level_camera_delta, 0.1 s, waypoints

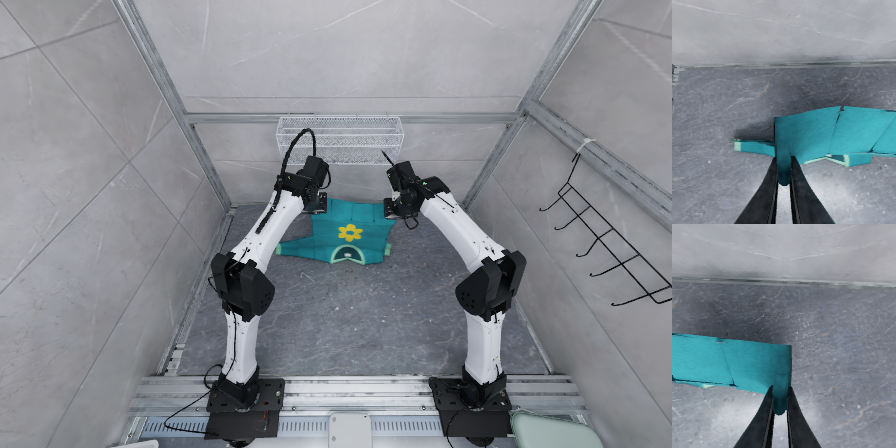R 202 584 539, 1 85 52, 100 -3 2, 11. L -77 562 542, -1 83 56, 100 2 0, 11. Camera 799, 0 77 64, 100 0 0

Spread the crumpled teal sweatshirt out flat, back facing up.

R504493474499501503489 L500518470493499499489
